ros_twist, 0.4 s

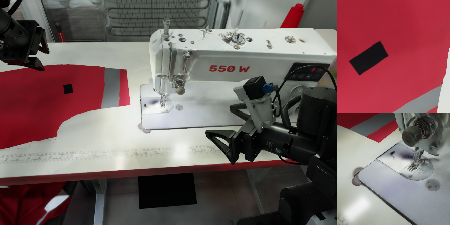R 201 -207 141, 72 58 -38, 62 -78 0, 92. L 463 193 132, 36 -24 -90, 88 -22 42, 49. Camera -81 -14 530, 63 -16 -76, -18 -98 6

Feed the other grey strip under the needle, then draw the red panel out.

finished: true
